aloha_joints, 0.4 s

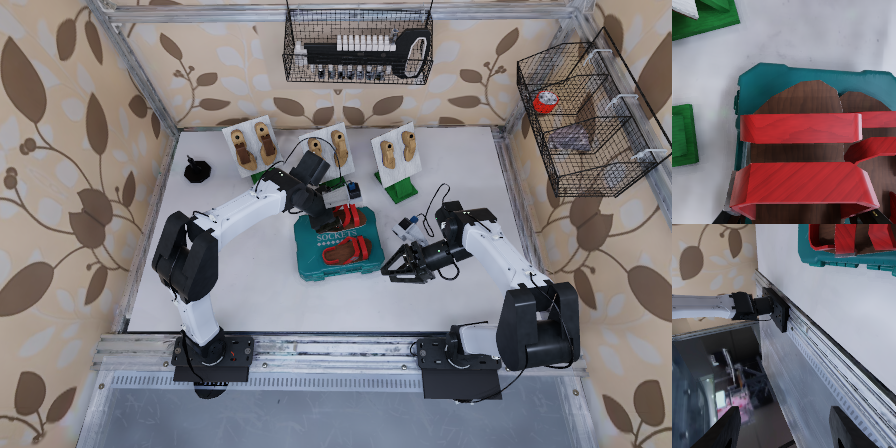R joints 9 78 49 -73 -64 -11, 150 -130 182, -23 88 -42, 6 -42 -91, 60. L joints -37 108 84 -42 20 35, 327 -3 130, 11 -50 -86, -97 -24 2, 63. Camera -122 -27 947, 47 3 -88, 1 -100 -2
[-0.641, 1.877, 1.462, -0.728, 0.346, 0.615, 0.66, 0.150, 1.359, 0.849, -1.280, -1.125, -0.194, 0.63]

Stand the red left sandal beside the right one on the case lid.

[-0.645, 1.907, 1.424, -0.658, 0.308, 0.613, 0.23, 0.150, 1.359, 0.849, -1.280, -1.125, -0.194, 0.64]
